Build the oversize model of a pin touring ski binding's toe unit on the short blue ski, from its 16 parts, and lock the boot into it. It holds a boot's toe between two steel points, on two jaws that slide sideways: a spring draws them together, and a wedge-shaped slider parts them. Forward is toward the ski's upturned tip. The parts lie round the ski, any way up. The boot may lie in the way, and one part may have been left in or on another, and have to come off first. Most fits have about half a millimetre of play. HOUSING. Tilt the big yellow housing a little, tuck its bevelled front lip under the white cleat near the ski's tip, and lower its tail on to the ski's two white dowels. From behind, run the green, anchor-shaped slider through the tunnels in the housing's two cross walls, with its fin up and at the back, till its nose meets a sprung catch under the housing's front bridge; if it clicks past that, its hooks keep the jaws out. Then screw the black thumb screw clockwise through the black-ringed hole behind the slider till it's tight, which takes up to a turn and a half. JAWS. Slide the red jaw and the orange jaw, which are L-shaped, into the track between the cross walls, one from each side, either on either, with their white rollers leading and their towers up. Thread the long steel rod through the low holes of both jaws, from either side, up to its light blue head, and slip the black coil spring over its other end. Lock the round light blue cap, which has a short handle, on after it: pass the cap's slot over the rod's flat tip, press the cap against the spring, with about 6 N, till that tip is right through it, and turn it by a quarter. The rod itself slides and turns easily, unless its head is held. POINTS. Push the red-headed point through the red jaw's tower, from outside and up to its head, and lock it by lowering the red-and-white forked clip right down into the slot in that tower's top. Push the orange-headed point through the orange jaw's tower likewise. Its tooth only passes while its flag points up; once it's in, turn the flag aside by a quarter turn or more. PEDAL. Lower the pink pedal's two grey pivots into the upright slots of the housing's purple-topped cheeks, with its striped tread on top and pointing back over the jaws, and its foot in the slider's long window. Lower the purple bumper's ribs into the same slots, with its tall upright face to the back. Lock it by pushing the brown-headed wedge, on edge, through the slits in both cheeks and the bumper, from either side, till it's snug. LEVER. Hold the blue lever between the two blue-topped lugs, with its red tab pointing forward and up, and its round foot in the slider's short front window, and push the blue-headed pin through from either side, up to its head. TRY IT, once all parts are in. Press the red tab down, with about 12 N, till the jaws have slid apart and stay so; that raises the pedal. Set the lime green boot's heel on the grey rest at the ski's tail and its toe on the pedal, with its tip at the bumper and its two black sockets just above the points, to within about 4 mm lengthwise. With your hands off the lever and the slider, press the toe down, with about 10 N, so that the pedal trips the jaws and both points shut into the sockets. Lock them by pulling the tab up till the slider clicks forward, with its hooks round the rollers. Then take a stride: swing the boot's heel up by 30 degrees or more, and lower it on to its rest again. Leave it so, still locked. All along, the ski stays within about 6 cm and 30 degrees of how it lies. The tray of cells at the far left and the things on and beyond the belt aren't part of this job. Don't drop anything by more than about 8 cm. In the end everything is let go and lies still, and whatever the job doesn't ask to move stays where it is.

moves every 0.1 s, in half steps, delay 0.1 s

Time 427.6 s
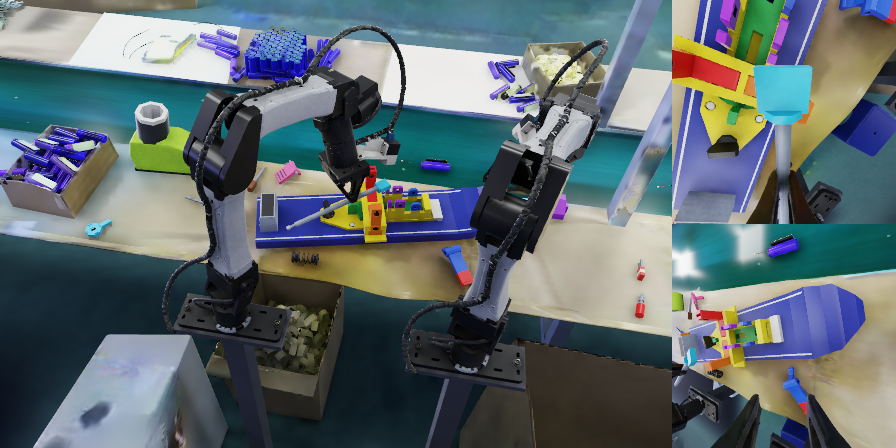C548 R572706459454584528586550493038 L507707463525596489551477417010

R404560549463460512500 L539442636477444471491
R410556546463462510500 L562458628473444472491
R424548534467468509500 L567464611471446472491
R435540528471472508500 L565462605471446472491
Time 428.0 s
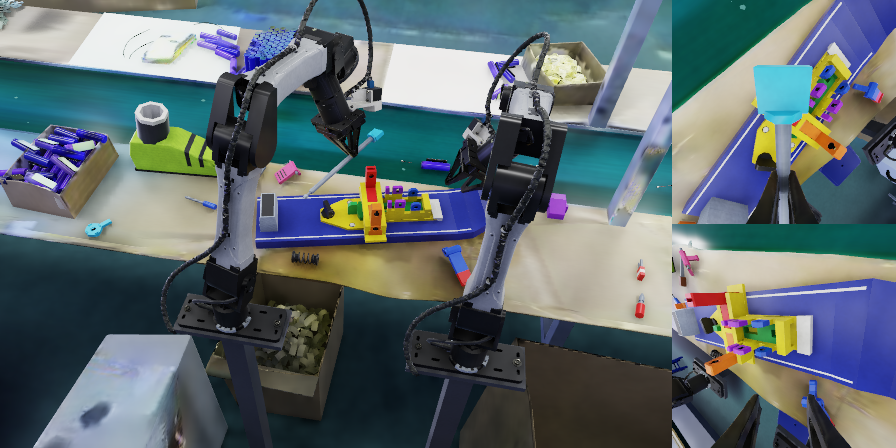C548 R558715467446584503584554503038 L517703487540591489568462437010

R452528515475478506500 L550464602474446474491
R463520508479482505500 L535470600476448475491
R478512499484488504500 L523480596480452475491
R487508492488492504500 L516488593484456474491
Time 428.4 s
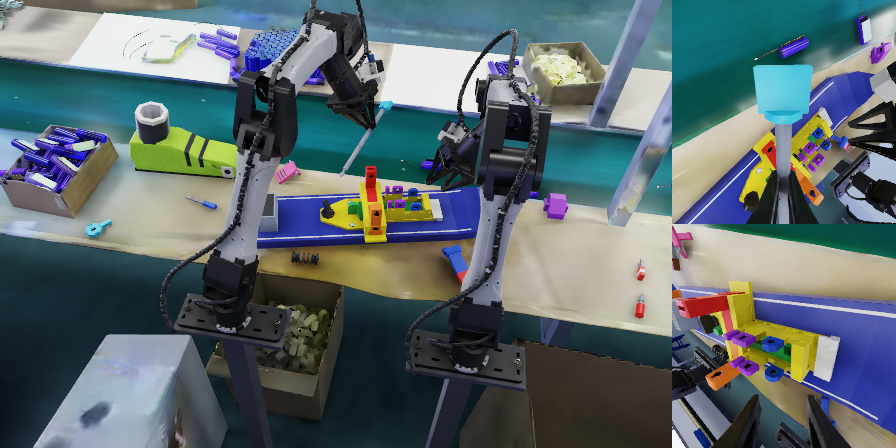C548 R553718470445583493583555505038 L523702505552585493576450459010

R493504491490494503500 L505496588488460474491
R493504493492496503500 L501498587494464473491
R493504495494496503500 L498498579498468474491
R493504495494496503500 L502494577502472473491
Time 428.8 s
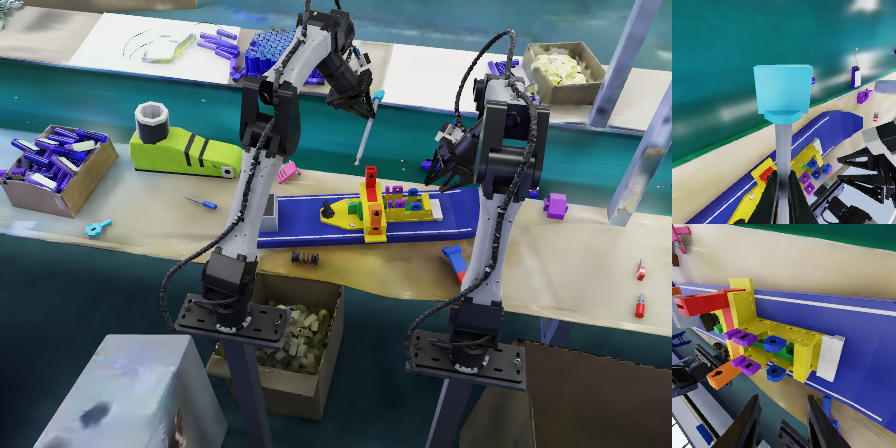C548 R553718469445583492583556505038 L522706515559581497578442476010

R493504497494496503500 L502500579502474473491
R495504497496496503500 L502512581500474474491
R495502497 L500550579486470476491
L497576575476466477491
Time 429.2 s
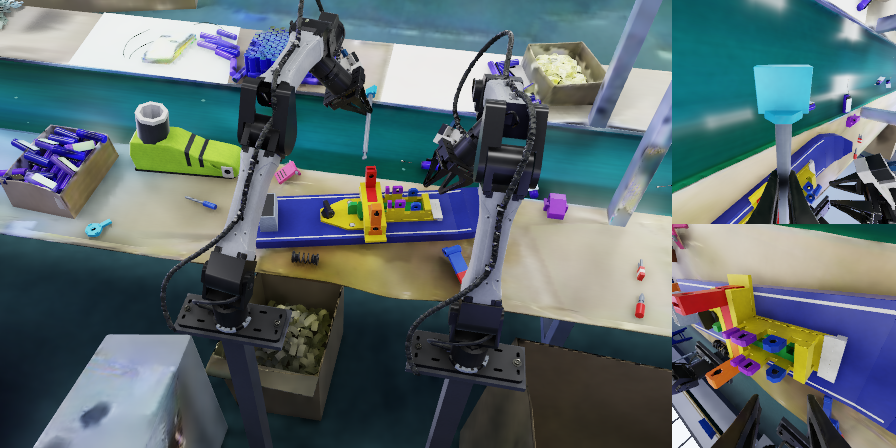C548 R552719469444582489582556505038 L522715526566576502575435492010

L500580551481474481491
L500574528490484485491
L502538502500492488491
L505500495510498488491
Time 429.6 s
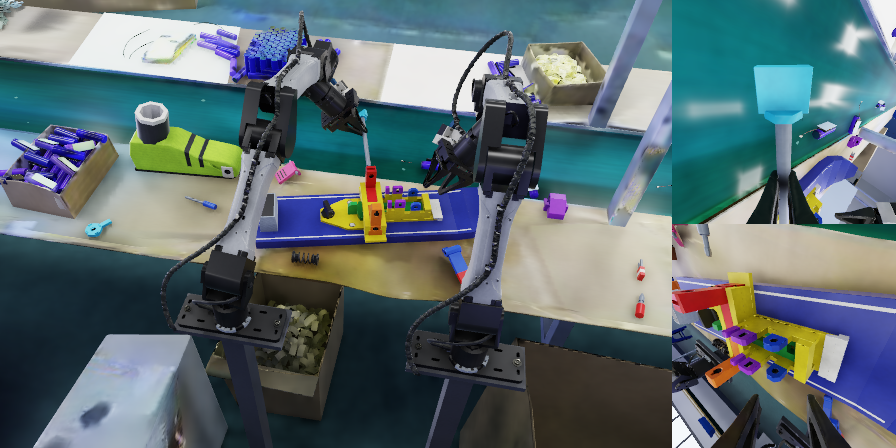C548 R552719469444582489582556505038 L520734526566575497575434509010

L505464495518500487491
L506426501526500486491
L504422501524500486491
L504432499519500489491
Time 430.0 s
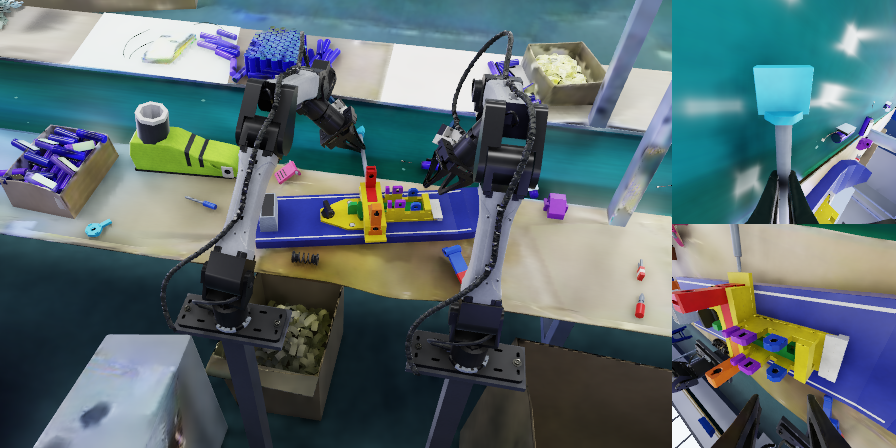C548 R552719469444582489582556505038 L519737524568574500574433507010

L502442500511500490491
L502448500507500493491
L502448500507500493491
L502450498505500493491
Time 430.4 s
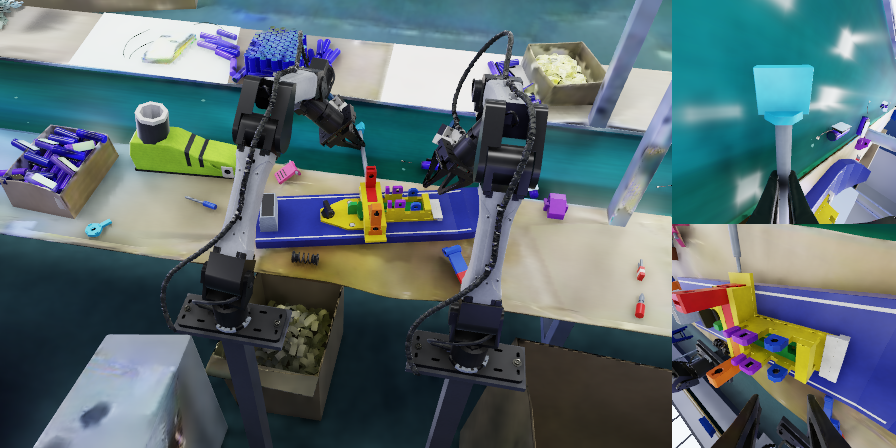C548 R552719469444582489582557505038 L519736524568573502573432506010

L502450498505500493491
L502448498505500493491
L502452498505502493491
L504460499505502493491
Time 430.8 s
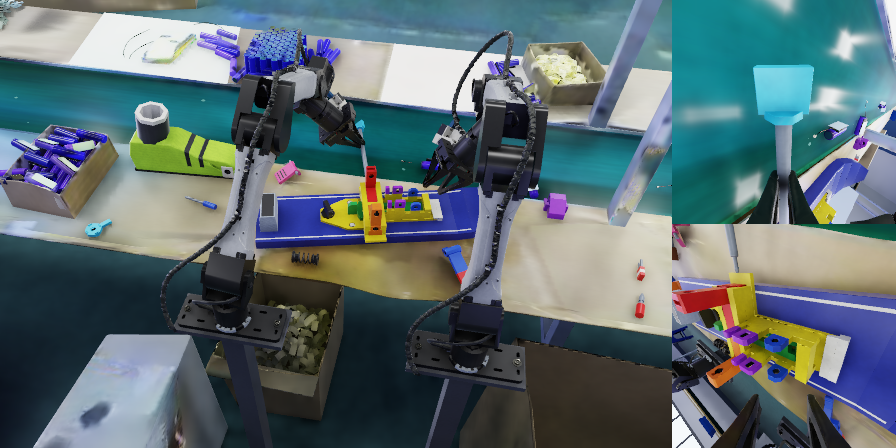C548 R552719469444582489582557505038 L519732523569572503572431506010

L504480501
L503498504
L501506504
L501508504
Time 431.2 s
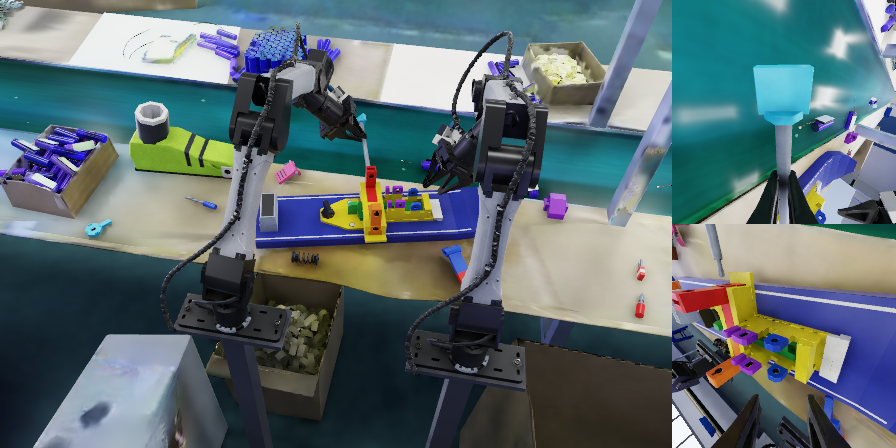C548 R552719469444582489582557505038 L520729523571571503571429505010

L501506504
L501506504
L501506506
L499506504
L499506504
L500506502
L500506500
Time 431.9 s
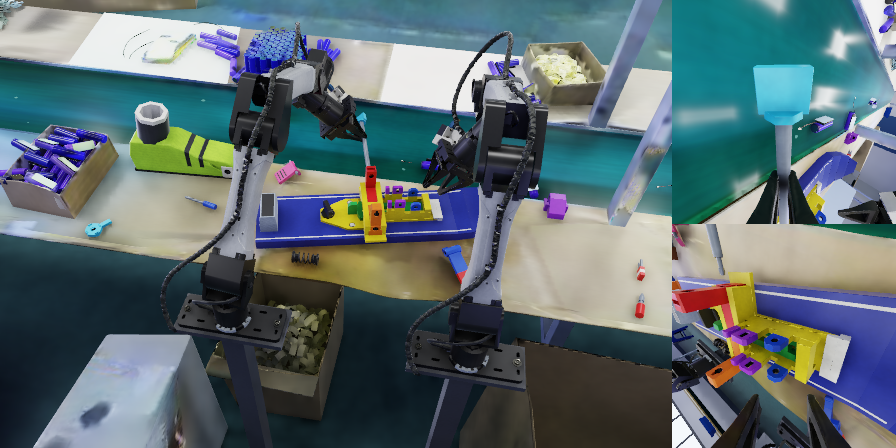C548 R552719469444582489582557505038 L520729523571571504570429504010

L500506500
L498506500
L498506500
L500506500
L500506500
L500506500
L499506494498502500491
L502506488496504501491
L502506486496504501491
L502506486
L500506484
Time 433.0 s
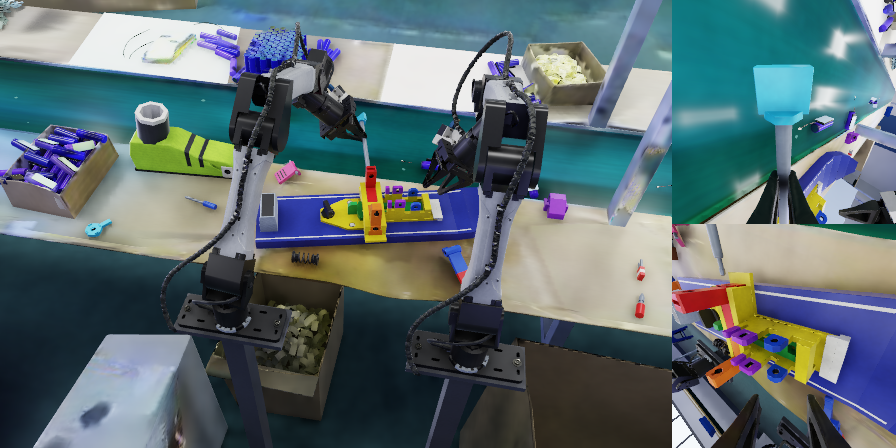C548 R552719469444582489582557505038 L520729523571571503571429503010

L500506484
L500504488
L501496492
L501494494
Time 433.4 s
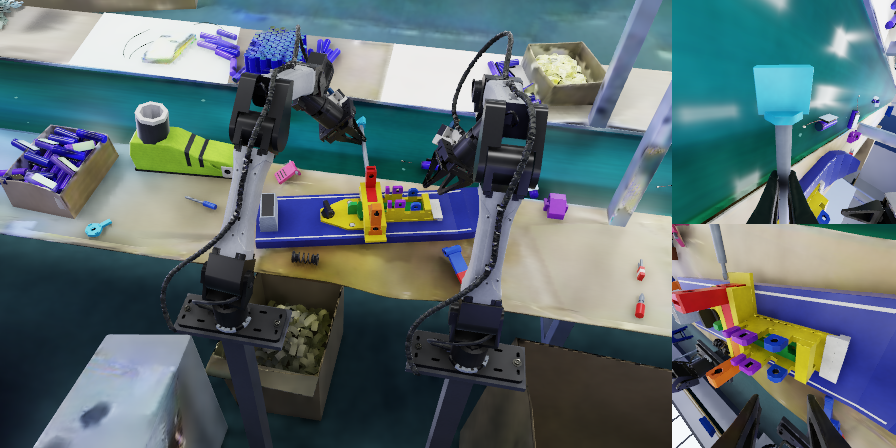C548 R552719469444582489582557505038 L520731522570571502571430504010

L501494494
L501494494
L501492496
L501492496
L502490498
L502492498
L502492498
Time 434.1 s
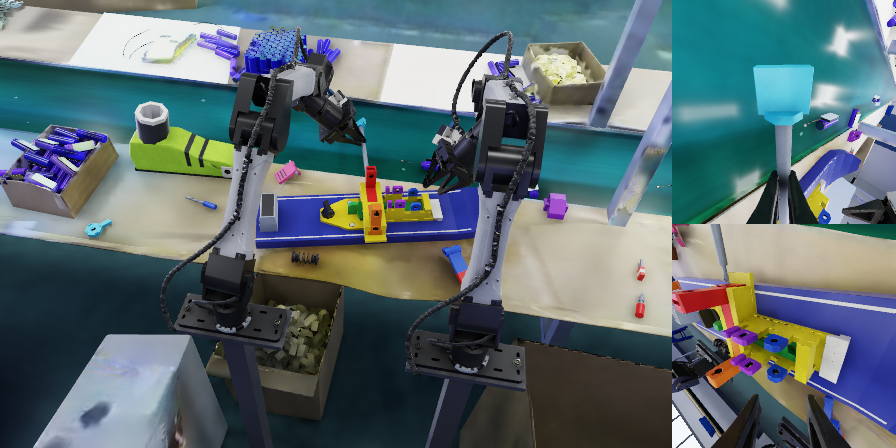C548 R552719469444582489582557505038 L520731521570571501571430505010

L502492500
L502492500
L502492500
L500492500
L500492502
L500494502
L500496502
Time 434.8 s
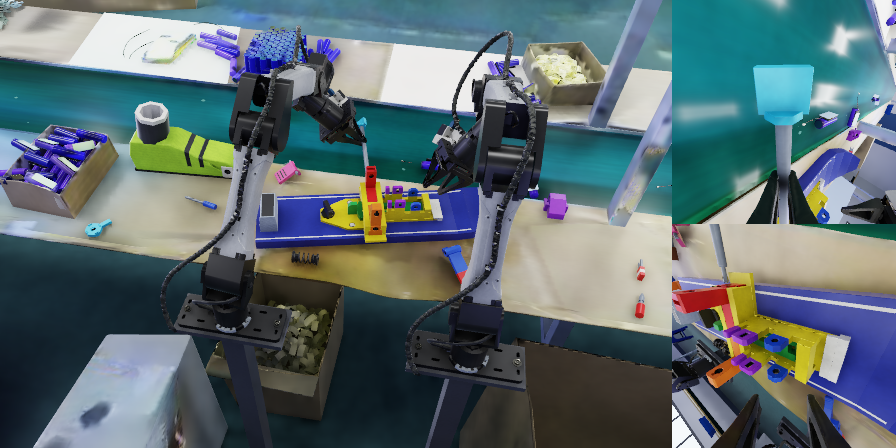C548 R552719469444582489582557505038 L520730521571571501571429504010

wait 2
L500496500
L502496500502500498491
L502496498
hold
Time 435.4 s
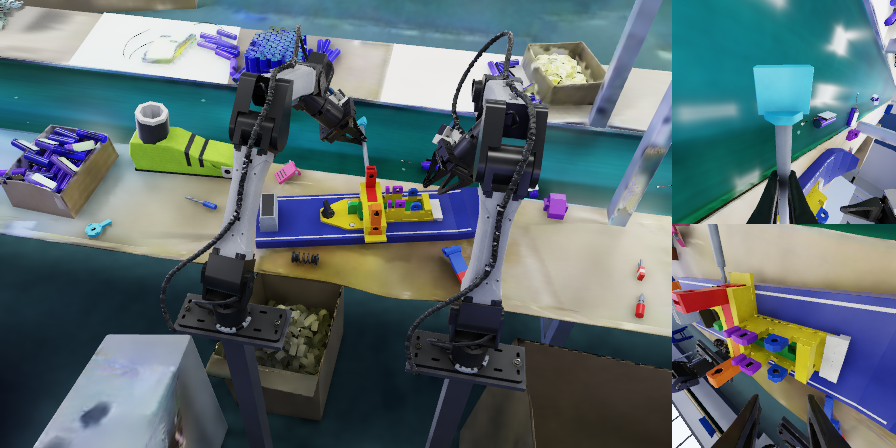C548 R552719469444582489582557505038 L520729521571571501571429504010

L502500500
L502502500
L502504498
L503504495
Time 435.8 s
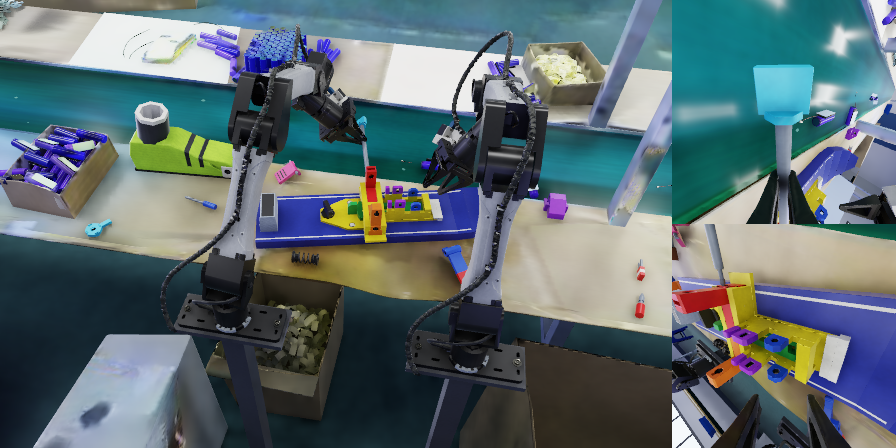C548 R552719469444582489582557505038 L520729520571570502570429503010

L503506493
L502506490
L504508485
L503510481
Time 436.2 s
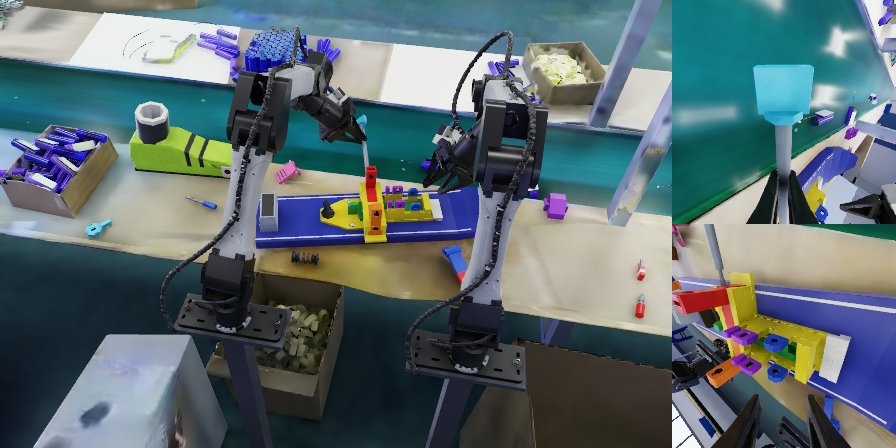C548 R552719469444582489582557505038 L520728520572570504570428502010

L503512481494500501491
L504514483492500501491
L504516483490500503491
L504518483490500503491
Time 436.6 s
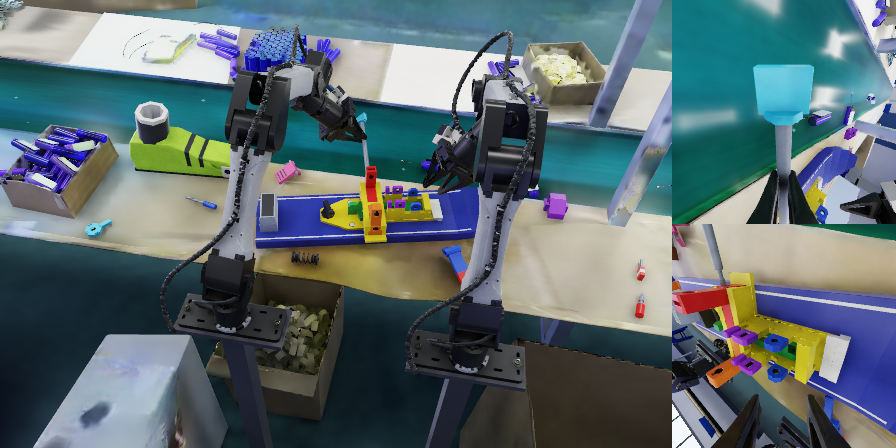C548 R552719469444582489582557505038 L520727520572569505569428500010

L504518483490500503491
L504518483490500503491
L504516483490500503491
L504516485492500503491
L502510490494500501491
L501506494496502501491
L500494502502500500491
L493482523510498497491
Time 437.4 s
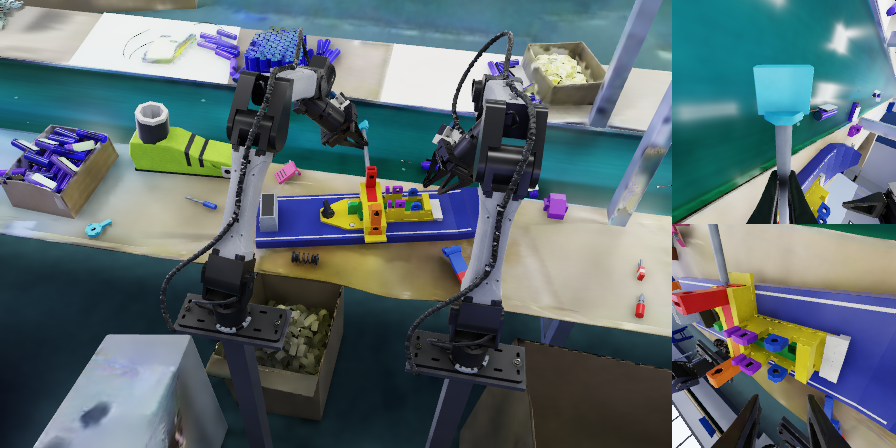C548 R552719469444582489582557505038 L521730516570571500571430503010

L491482532509496495491
L491480534509496495491
L491480536509496495491
L490480540509496495491
L492480540509496495491
L492482538509496495491
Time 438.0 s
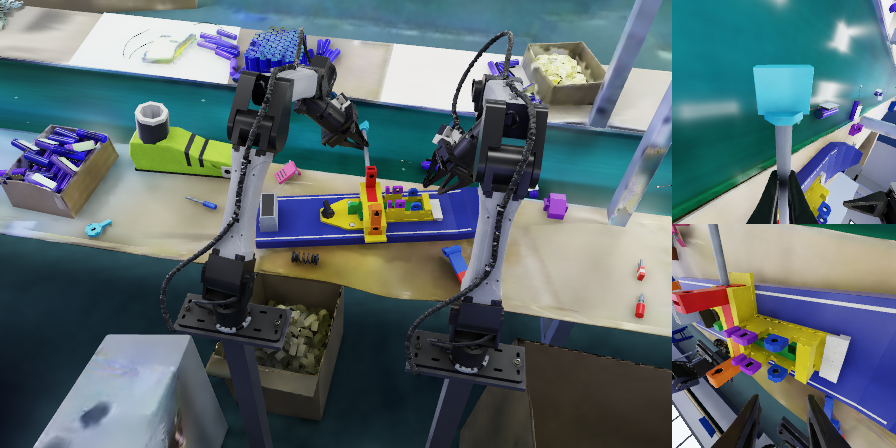C548 R552719469444582489582557505038 L521729517570572500572430502010

L494484537509496493491
L494486537509496493491
L494486537509496493491
L495486535509496493491
L497488531507496493491
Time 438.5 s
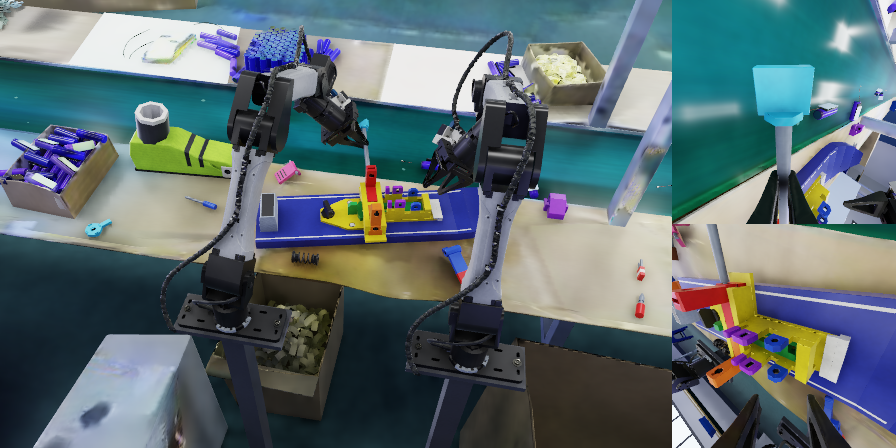C548 R552719469444582489582557505038 L521728518570572501572430500010

L498490525505496493491
L499492520503496493491
L500494512
L503496506
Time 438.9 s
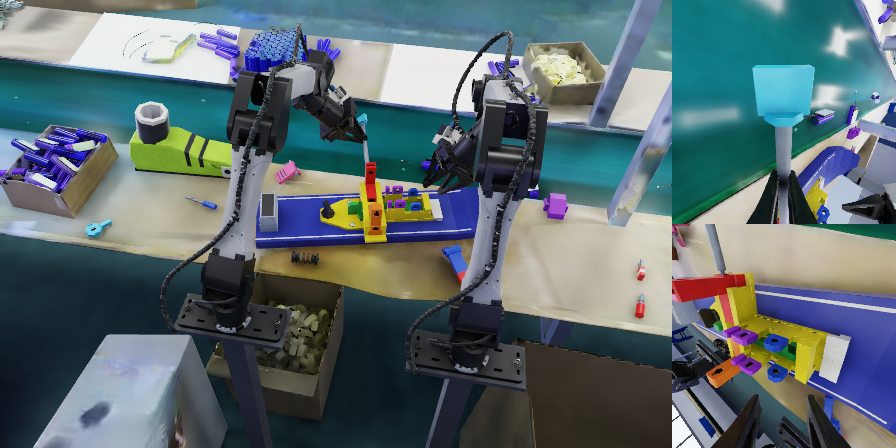C548 R552719469444582489582557505038 L520728521571570504571429500010

L504498501
L504498499
L504498499
L504500499498500498491
L504504501496502499491
L503506504494502499491
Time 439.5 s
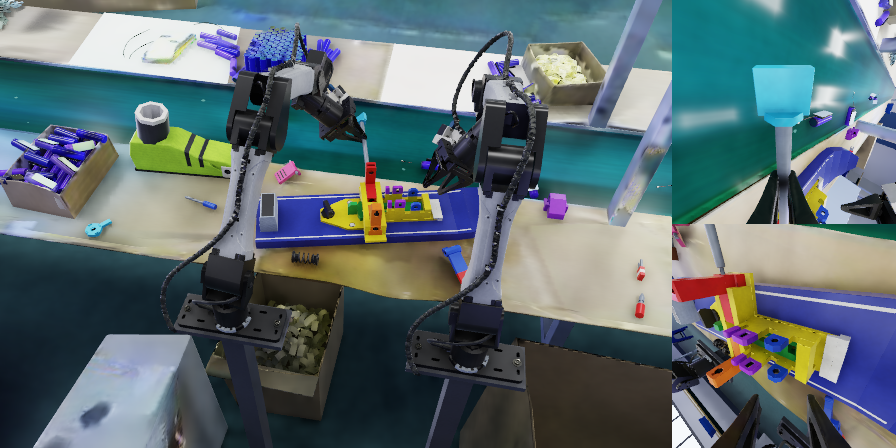C548 R552719469444582489582557505038 L520728522572570504570428501010

L502508502492502501491
L501508496492504501491
L501508494492504503491
L498512484490504503491
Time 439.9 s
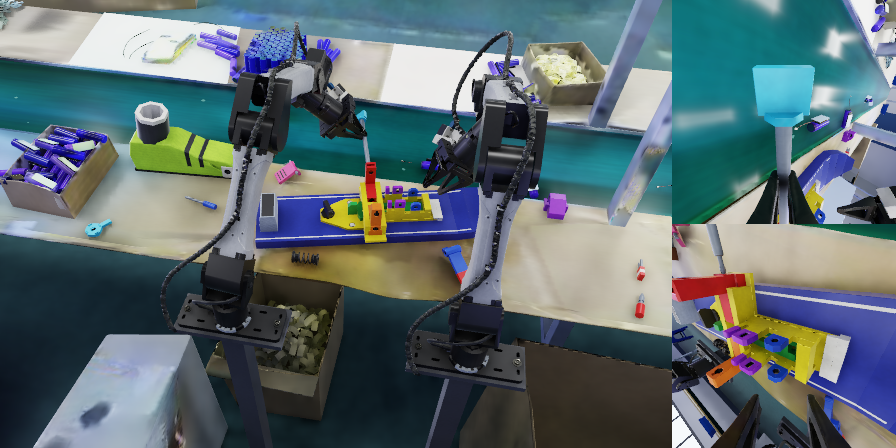C548 R552719469444582489582557505038 L521725524575566503566425502010

L492528477492504511491
L488540475492504513491
L487542478494504515491
L485542480494504515491
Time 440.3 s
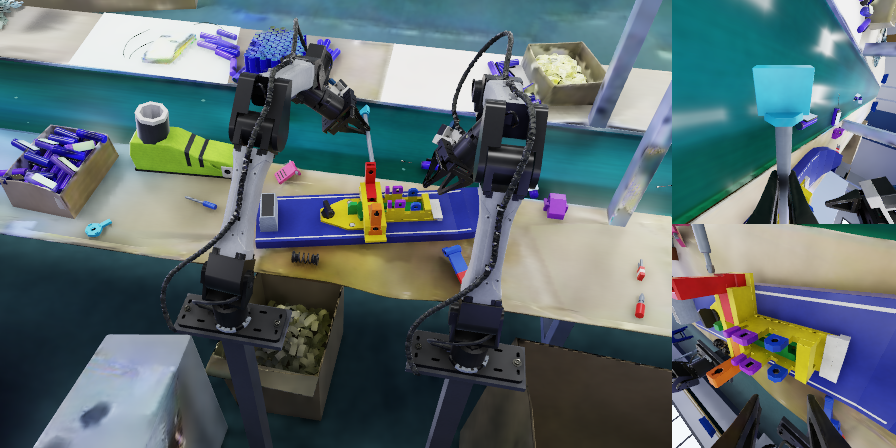C548 R552719469444582489582557505038 L522724524576565503565424502010

L485544480494504517491
L485544480494504517491
L483542482496502515491
L484536488498502514491
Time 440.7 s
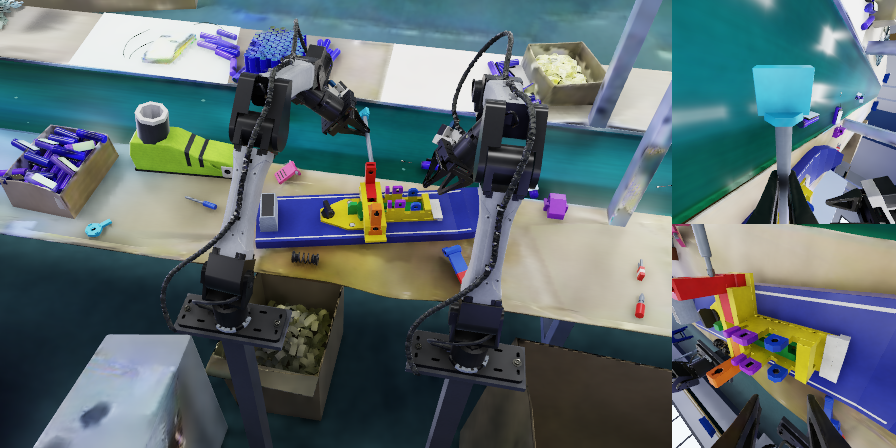C548 R552719469444582489582557505038 L521726523575566501566425504010

L489526492500502510491
L492514499503502508491
L492512501503502508491
L492512501503502508491
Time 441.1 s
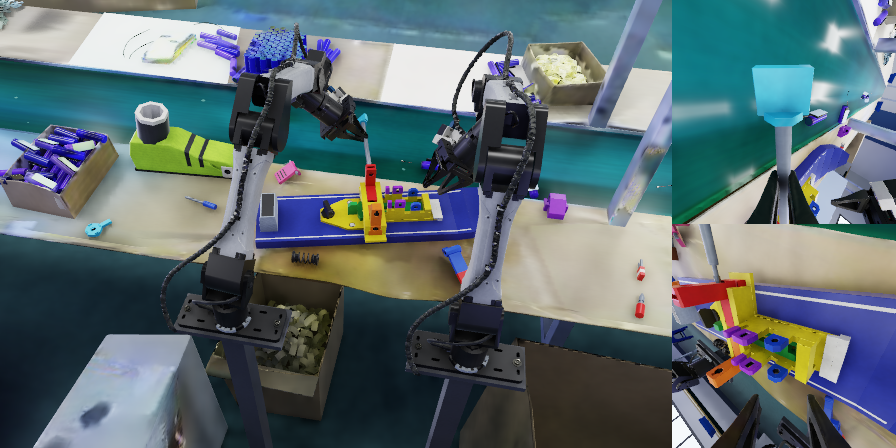C548 R552719469444582489582557505038 L521728521574567499567426505010

L492510501503502506491
L494510503505502505491
L494510503505502505491
L496514501505504505491
L495516497503504508491
L495516497503504508491
L496516499505504507491
L496516499505502507491
L496516499503502508491
L495516497503502508491
L495516495503502508491
L495516497503502508491
L495516495503502508491
L496516501503502508491
L495516505503502508491
L495516509503502506491
L496516513503502506491
L497512519
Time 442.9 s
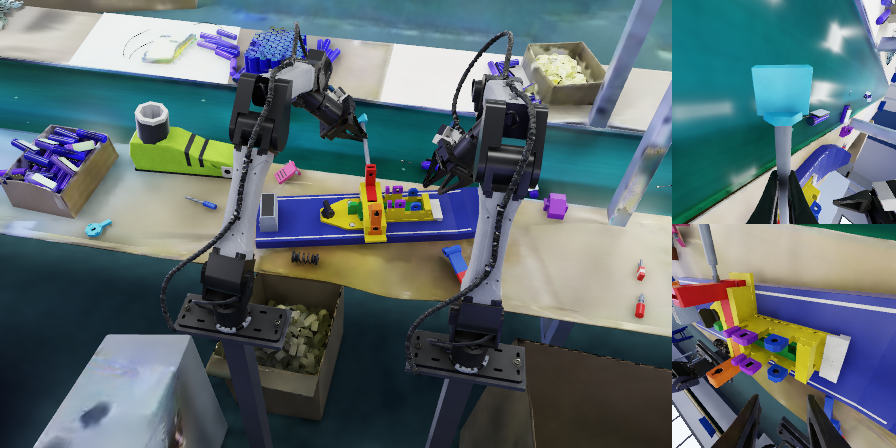C548 R552719469444582489582557505038 L520728522573568499568427505010

L497508523
L500502526506500501491
L500498528510500498491
L508480515503498491491
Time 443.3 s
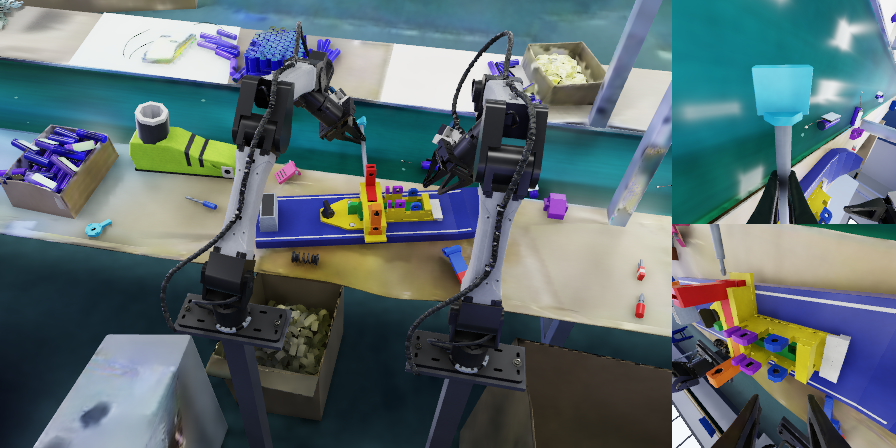C548 R552719469444582489582557505038 L519733523568573498573432502010

L513462508502496486491
L515456508502496486491
L515456508502496486491
L515456508502496486491
L515456508502496486491
L515456508502496486491
L515456508502496486491
L515458508502496486491
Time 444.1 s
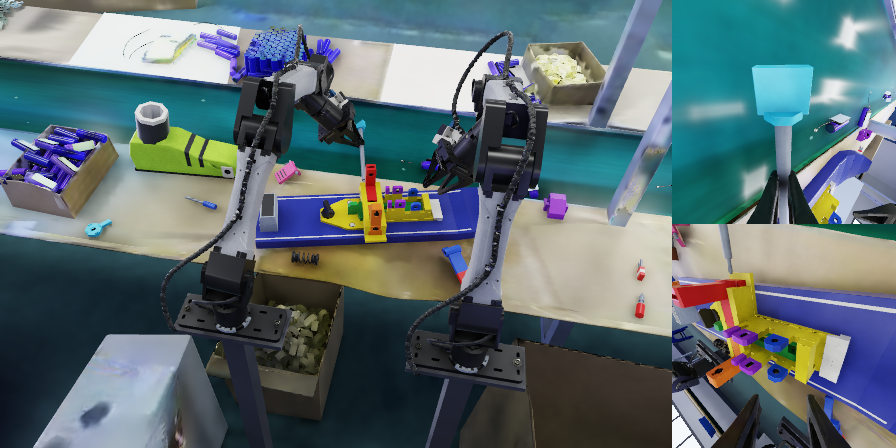C548 R552719469444582489582557505038 L519734524568573498573432501010

L513458506500496486491
L511462504500496488491
L507466503501498492491
L503472504503498495491
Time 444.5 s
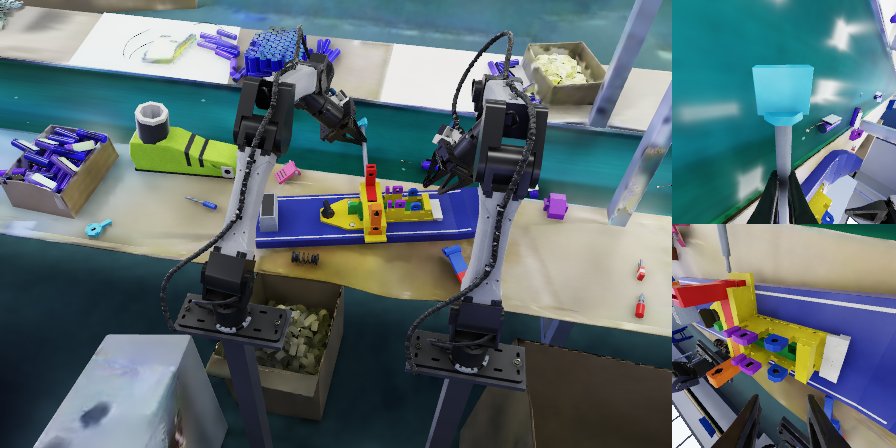C548 R552719469444582489582557505038 L520731524572570499570429502010

L501482504
L499492504
hold
L498508500
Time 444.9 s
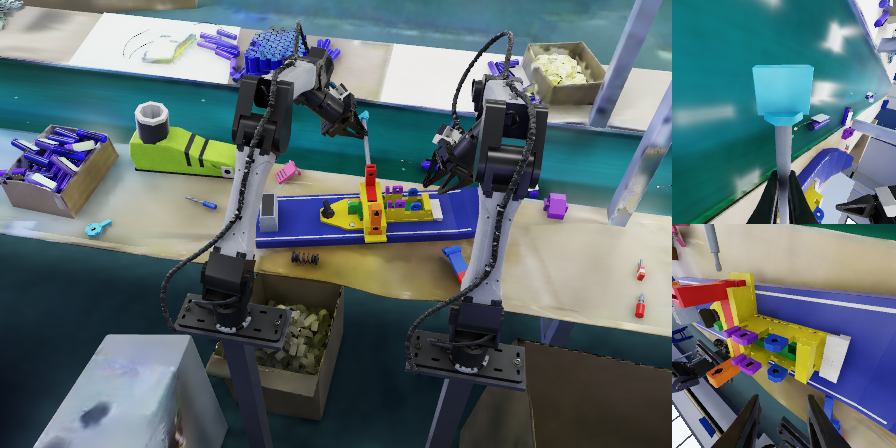C548 R552719469444582489582557505038 L521728524573569500569427502010

L498506500
L498506500
L498506500
L498506500
L498506500
L498506500
L498506500
L498506500
L498506500
L498506500
L496508501
L496512499
L493516497498498500491
L493518495
L495516493
L498508490
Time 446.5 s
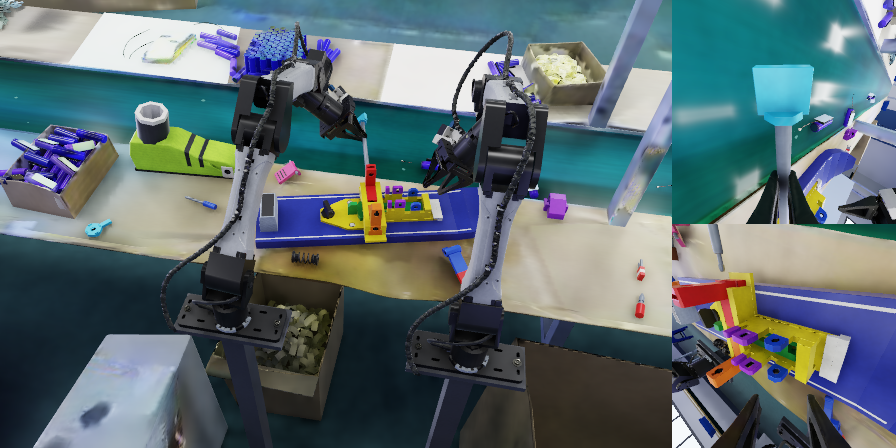C548 R552719469444582489582557505038 L520731524572569500569428503010

L501500492
L502496490
L503488493
L504482497
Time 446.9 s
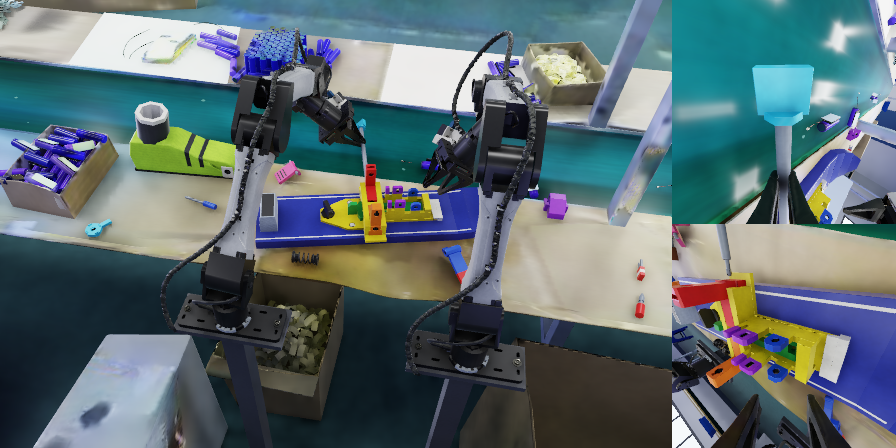C548 R552719469444582489582557505038 L519733523572569499569428504010

L504480497
L504480497
L504480497
L504482497
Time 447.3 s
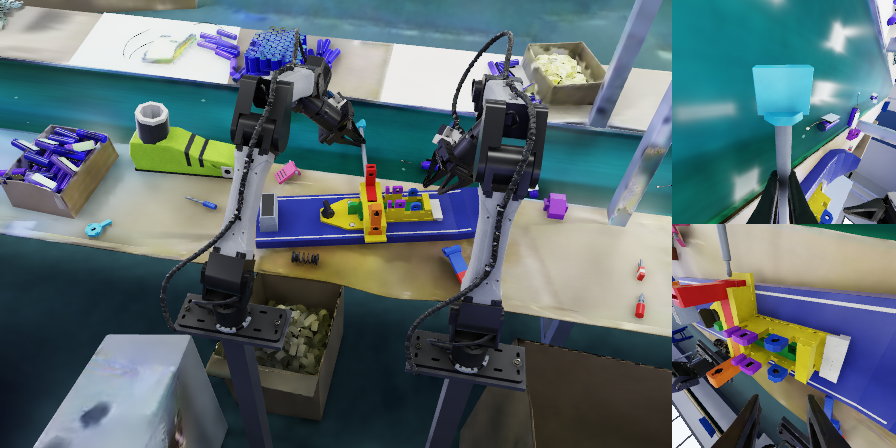C548 R552719469444582489582557505038 L519732523572569500569428504010

L504490499
hold
L502506498
L502508498
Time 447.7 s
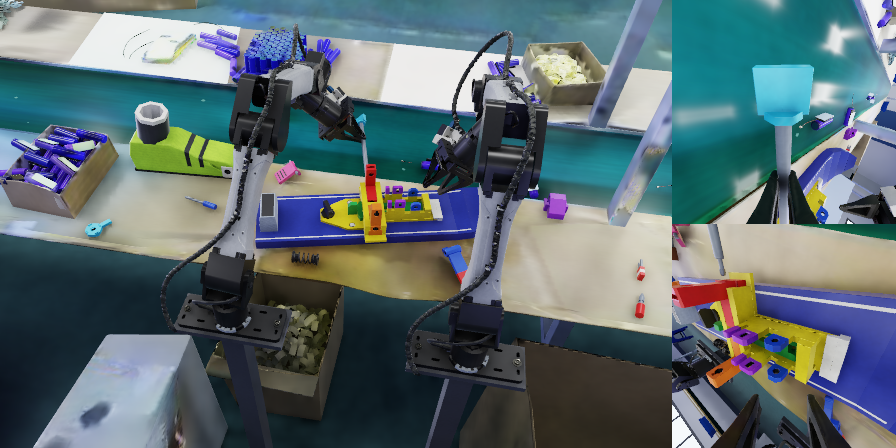C548 R552719469444582489582557505038 L519730523573569501569427503010

L500508498
L500508498
L500506498
L500506498
L500506500
L500504500
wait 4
L502502500
L506502499
L506502497
L504502497
L503502495
L503502495
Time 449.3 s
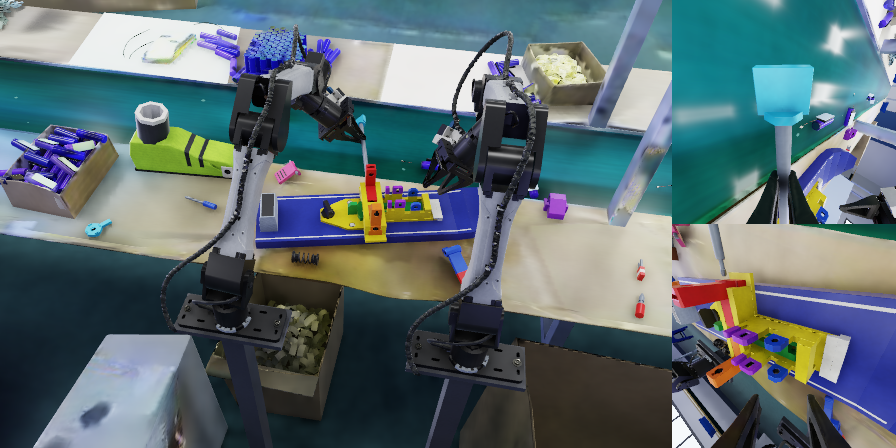C548 R552719469444582489582557505038 L519730523573569501569427503010

L503502495
L504498497
L504498497
hold
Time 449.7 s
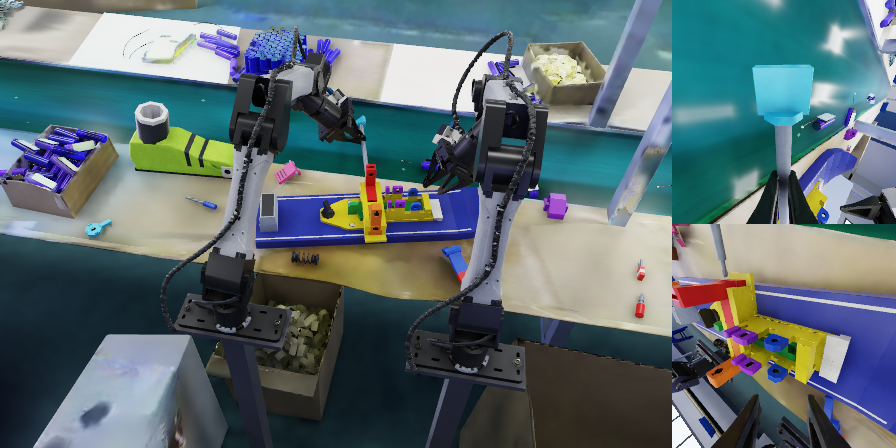C548 R552719469444582489582557505038 L520731523573569501569427503010

hold
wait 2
L498496500
L498496500
L498496500
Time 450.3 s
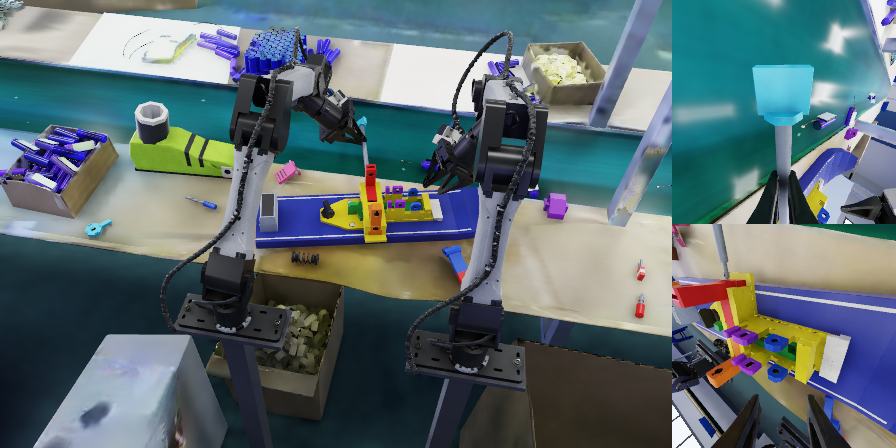C548 R552719469444582489582557505038 L520731522572569500569428503010

L498494502
L498494502
L500494502
L500494502
L500494502
L498494502
L500494502
L500494500
L500494500
L500496500
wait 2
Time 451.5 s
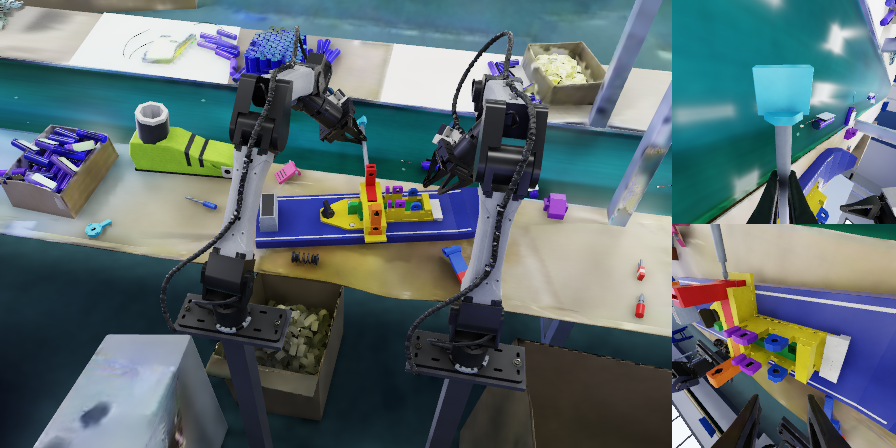C548 R552719469444582489582557505038 L520730522573569501569427503010

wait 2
L502502498498500498491
L502500498
L501500496
L503500493
L503502493
L503500491
L503498491
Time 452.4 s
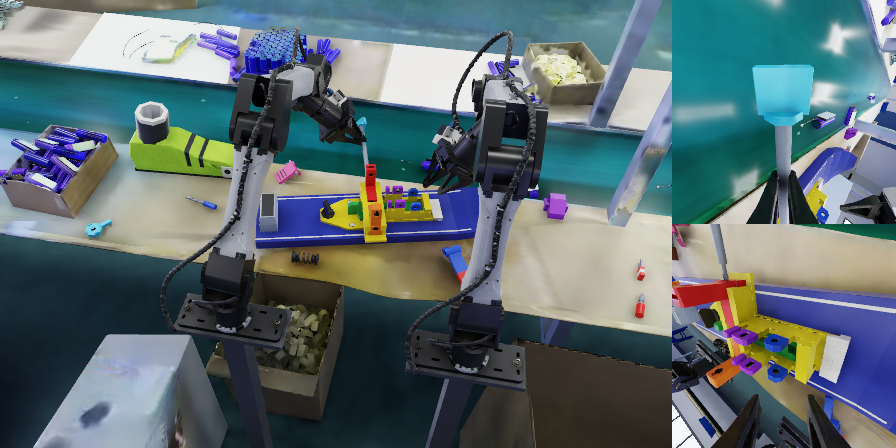C548 R552719469444582489582557505038 L520731522572569500569428504010

L503496491
L504498489
L504500487
L506500485
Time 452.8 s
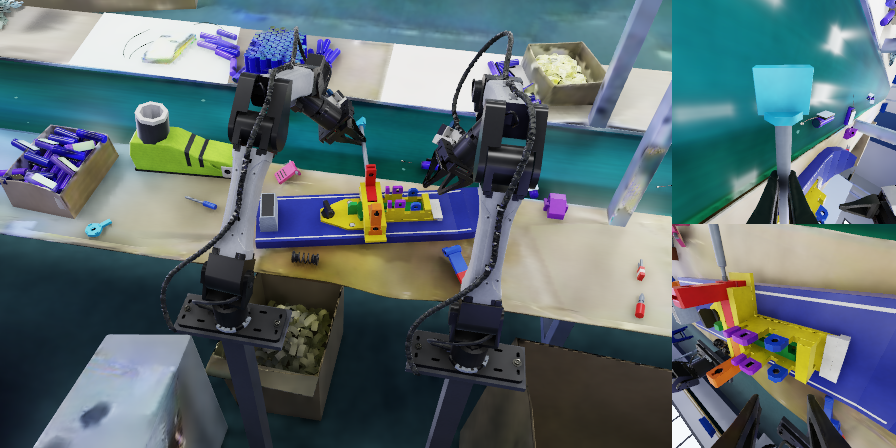C548 R552719469444582489582557505038 L520730521573569501569427504010

L506502483
L506502487
L505502493
L504500497
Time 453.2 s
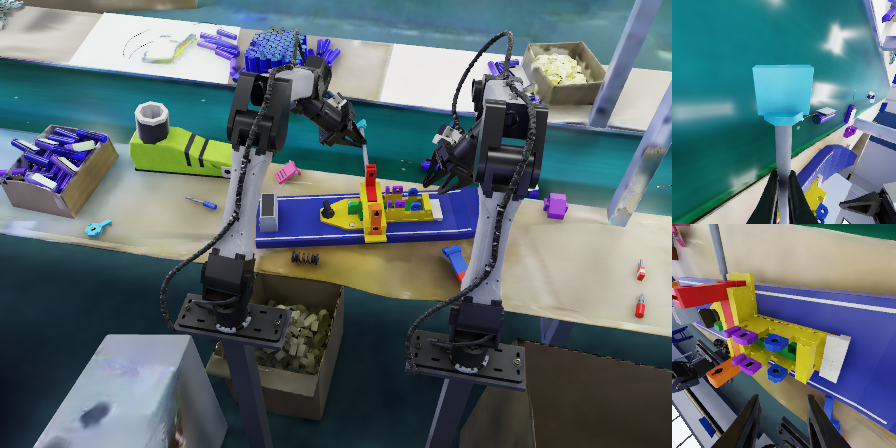C548 R552719469444582489582557505038 L520730519573569500569427505010

L504500497
L504500497
L504500497
L504500497
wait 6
L500498498502500498491
L499498494
L500498490500502498491
